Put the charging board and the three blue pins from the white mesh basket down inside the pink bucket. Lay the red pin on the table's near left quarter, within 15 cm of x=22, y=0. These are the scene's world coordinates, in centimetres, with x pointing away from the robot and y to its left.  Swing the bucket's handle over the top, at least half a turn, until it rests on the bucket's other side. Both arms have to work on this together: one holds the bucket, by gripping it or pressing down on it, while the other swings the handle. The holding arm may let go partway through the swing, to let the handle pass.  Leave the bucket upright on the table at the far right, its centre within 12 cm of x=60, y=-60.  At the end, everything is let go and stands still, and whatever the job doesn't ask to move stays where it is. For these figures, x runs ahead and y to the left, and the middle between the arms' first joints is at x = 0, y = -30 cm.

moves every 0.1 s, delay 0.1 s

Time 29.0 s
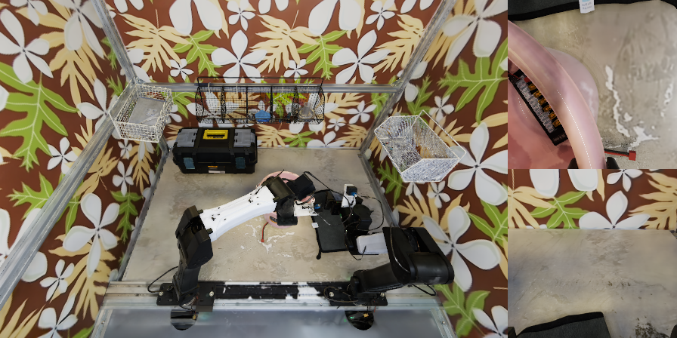C551 R595689376502521598600498498093 L535677341524595518498519402017

R498500500499499502460 L500496501
R497500501498498504460 L500493501502500499490
R492500502495495509460 L499485502504501499490
R488498503494493515478 L500478503505502499490
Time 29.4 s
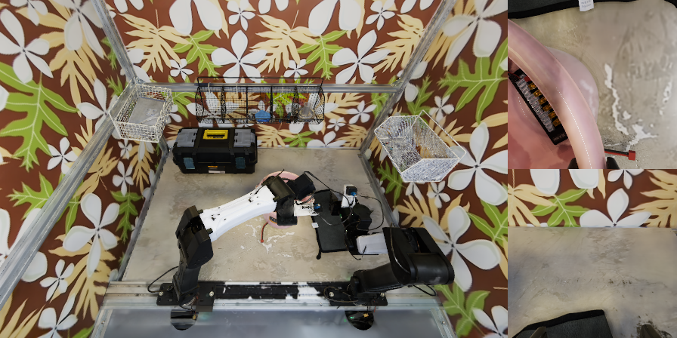C551 R594690376501523597600500499050 L535676341523596517498518402017

R485497504492490519486 L496473506506505498490
R484500504489489522500 L494472510508509498490
R481504502487488523500 L486478515507515498490
R479504501486488524500 L479479518507520497490
